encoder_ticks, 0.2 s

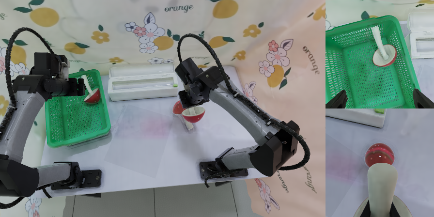R joints 33 78 73 -71 5 19, 242 -174 186, 27 5 -96, 22 -97 1, 18. L joints -5 74 71 -56 -3 -4, 322 290 216, 52 1 -85, -1 -100 -1, 90. Camera -129 -44 868, 46 -3 -89, -7 -100 0
2419,2939,2884,1246,2110,2262,18,1994,2892,2859,1416,2016,2007,90

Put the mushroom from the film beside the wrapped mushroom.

2331,2921,2852,1244,2082,2173,0,1994,2892,2859,1416,2016,2007,91
